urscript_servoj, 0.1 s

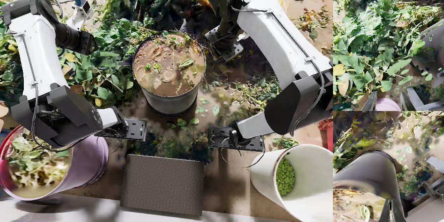R joints 25 90 83 -81 0 76, 250 -113 366, 2 1 -100, -78 -63 -3, 5. L joints 29 74 71 -71 15 43, 248 318 389, 35 -10 -93, -27 -96 0, 36. Camera -83 -1 923, 23 7 -97, 9 -99 -5
servoj([0.4373, 1.5681, 1.4399, -1.4181, 0.0013, 1.3210]) # right
rq_move(242) # right
servoj([0.5147, 1.2997, 1.2422, -1.2458, 0.2632, 0.7418]) # left
rq_move(159) # left

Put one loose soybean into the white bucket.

servoj([0.3394, 1.5062, 1.3921, -1.4099, 0.0049, 1.2127]) # right
rq_move(246) # right
rq_move(158) # left
